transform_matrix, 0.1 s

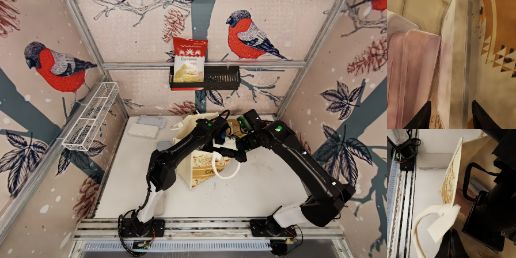R 219 -59 300, 4 64 -77, 100 -3 3, 4. L 295 -57 160, -3 -28 -96, -50 -82 26, 49. Camera -124 58 887, 64 1 -77, 0 -100 -1
right matrix: 0.003 0.999 0.038 0.219 0.771 -0.026 0.636 -0.059 0.637 0.028 -0.770 0.300; gripper: 0.004
left matrix: 0.863 -0.504 -0.031 0.295 -0.492 -0.823 -0.283 -0.057 0.117 0.260 -0.958 0.160; gripper: 0.049

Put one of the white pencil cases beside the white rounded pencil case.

right gripper: 0.000
left matrix: 0.839 -0.544 -0.009 0.293 -0.520 -0.796 -0.309 -0.065 0.161 0.264 -0.951 0.148; gripper: 0.048
